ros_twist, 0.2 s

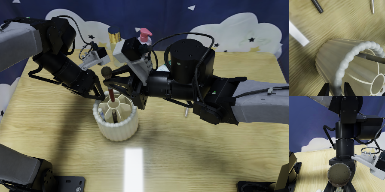R 203 125 247, 20 97 -15, 98 -20 1, 16. L 240 183 117, -8 -54 -84, -50 -70 50, 24. Camera -73 36 616, 53 2 -85, 3 -100 -1

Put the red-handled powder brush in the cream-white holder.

right_twist: {linear: {x: -0.001, y: -0.001, z: -0.099}, angular: {x: 0.00, y: 0.01, z: 0.00}}
right_gripper: {position: 0.011}
left_twist: {linear: {x: 0.000, y: 0.000, z: 0.000}, angular: {x: 0.00, y: 0.00, z: 0.00}}
left_gripper: {position: 0.020}
